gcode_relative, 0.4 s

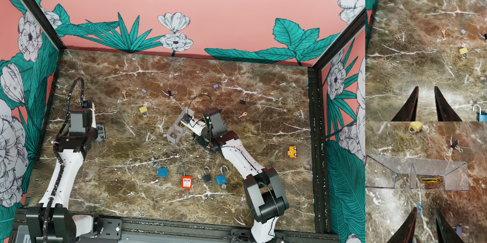R 396 -47 52, 32 47 -82, 88 -48 7, 32. L 354 324 127, 48 3 -88, 15 -99 5, 29. Camera 61 -17 1226, 30 2 -95, 8 -100 0

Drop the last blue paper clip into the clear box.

T1 G91 G1 X0.6 Y0.7 Z0.3 A0.2 B-0.2 C0.1 S31.6
T2 G91 G1 X0.0 Y0.0 Z0.0 A0.0 B0.0 C0.0 S29.7
